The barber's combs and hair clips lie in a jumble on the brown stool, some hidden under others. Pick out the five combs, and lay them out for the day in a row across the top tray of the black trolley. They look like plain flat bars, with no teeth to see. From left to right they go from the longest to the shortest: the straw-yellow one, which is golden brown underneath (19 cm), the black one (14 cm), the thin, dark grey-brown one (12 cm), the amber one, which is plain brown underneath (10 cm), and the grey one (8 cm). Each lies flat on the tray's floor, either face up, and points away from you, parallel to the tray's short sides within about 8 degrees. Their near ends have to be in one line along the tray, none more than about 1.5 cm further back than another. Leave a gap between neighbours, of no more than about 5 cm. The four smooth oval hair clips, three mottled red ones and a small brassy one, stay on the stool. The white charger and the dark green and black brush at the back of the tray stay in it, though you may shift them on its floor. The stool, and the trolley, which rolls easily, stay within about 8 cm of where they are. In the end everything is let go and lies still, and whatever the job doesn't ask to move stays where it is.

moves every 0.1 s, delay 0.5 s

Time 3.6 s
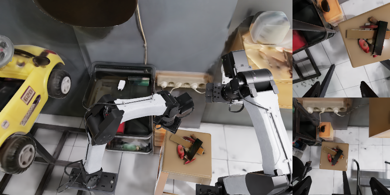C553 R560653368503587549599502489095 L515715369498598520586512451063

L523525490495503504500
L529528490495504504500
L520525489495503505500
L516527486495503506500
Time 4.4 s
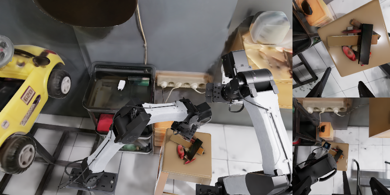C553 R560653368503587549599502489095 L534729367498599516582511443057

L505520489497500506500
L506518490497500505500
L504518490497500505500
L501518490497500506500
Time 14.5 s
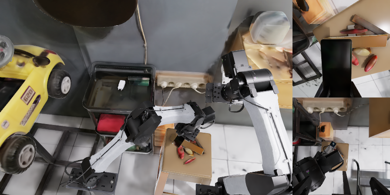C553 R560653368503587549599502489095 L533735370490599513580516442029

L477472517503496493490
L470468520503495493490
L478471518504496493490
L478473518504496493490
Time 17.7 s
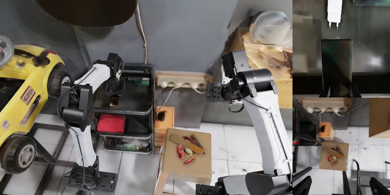C553 R560653368503587549599502489095 L451710415501598521600501491029

L496523516506503498490
L500517512505502498490
L502514512505502497490
L504512510505502497490
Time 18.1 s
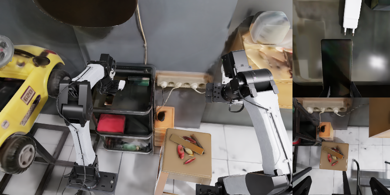C553 R560653368503587549599502489095 L443716419501598520600500492029

L504512509504502497490
L503511507503501498490
L503510507503501498490
L503506506504501498490
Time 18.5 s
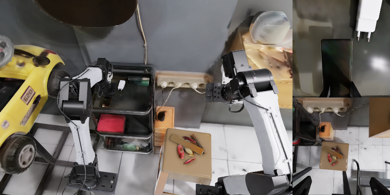C553 R560653368503587549599502489095 L440723422501598521600501491029

L503506506504501498490
L503506506503501498490
L503507506503500498490
L503506506503500498490
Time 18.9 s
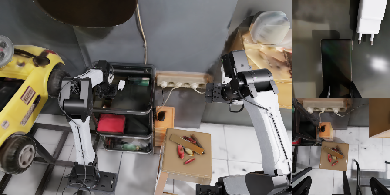C553 R560653368503587549599502489095 L440727423502597522600500490029

L503504505503500498490
L503502505503501498490
L503500505503501498490
L503500504502500498490
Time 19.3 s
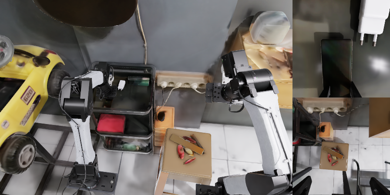C553 R560653368503587549599502489095 L440729423502597523600500490029

L503500504
L502500503
L502501503
hold
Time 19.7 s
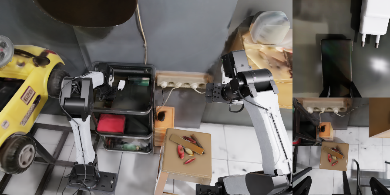C553 R560653368503587549599502489095 L440731423502597523600500490029

hold
hold
hold
hold
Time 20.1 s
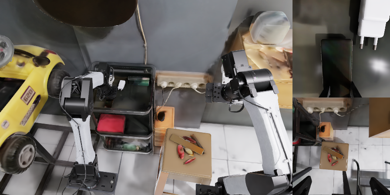C553 R560653368503587549599502489095 L441731424503597525599499490029

L499499500500500500524
L499499500500500500524
L499499500500500500518
L500499500
hold
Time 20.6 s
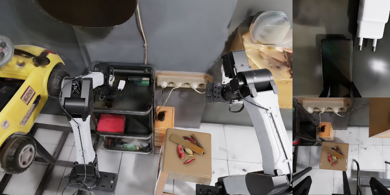C553 R560653368503587549599502489095 L441731424504597525599499490029

hold
L499492499
L500484499
L501466498
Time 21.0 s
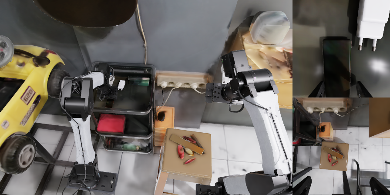C553 R560653368503587549599502489095 L441731424504597525599499490051

L504447499
L517432494503502500500
L531424487504503500500
L540440477502508501500
L545459474500512503500
L538476474499513504500
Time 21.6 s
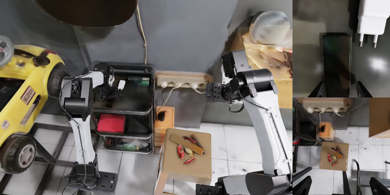C553 R560653368503587549599502489095 L441730423504597522599499490051

L534485475498516505500
L534485476500520505500
L524484483502516504500
L526484483503518504500
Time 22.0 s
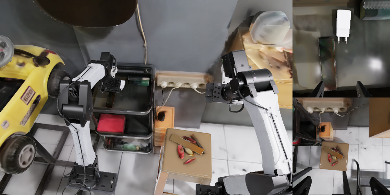C553 R560653368503587549599502489095 L450712421506596526599498484051

L528486481503521504500
L534488477502525505500
L541489473501528505500
L540489473501528506505
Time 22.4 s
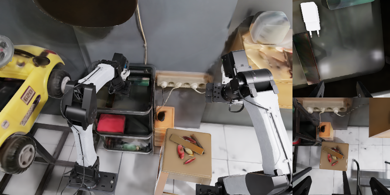C553 R560653368503587549599502489095 L462710415507598521595500468051

L539489475502527505505
L539488478502527505500
L539489480503527505500
L540492481502527505500
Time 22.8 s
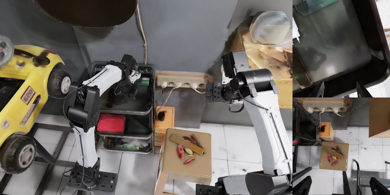C553 R560653368503587549599502489095 L473709410509598520586502449051

L539499480501527506500
L538504479500528507500
L537505479500528506500
L537506479500528506500
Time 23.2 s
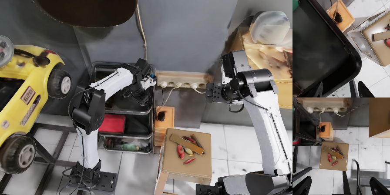C553 R560653368503587549599502489095 L486708402511598517568505427056

L537507479501528506500
L537511480501528506500
L536514479500528506500
L534518481500528506500
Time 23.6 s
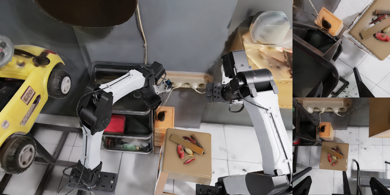C553 R560653368503587549599502489095 L500709397512598514546507411056

L532521482500528505500
L529525483501528505500
L528528484501528505500
L526532487501529504500
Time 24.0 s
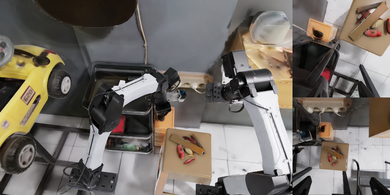C553 R560653368503587549599502489095 L512713391511599511519509402056

L524535490502529503500
L519538493502527503500
L516538496502525502500
L514534498502522501500
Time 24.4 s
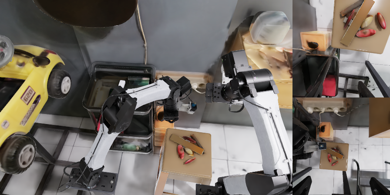C553 R560653368503587549599502489095 L522721386508599507492507401056

L512529499502517500500
L511524499502512500500
L510520498502509500500
L508518497502507500500
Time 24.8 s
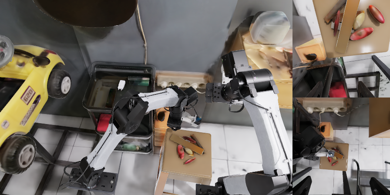C553 R560653368503587549599502489095 L528734382505600504466505406056

L507515497501506500500
L505511497501505500500
L503512496501504501500
L502512495500503502500
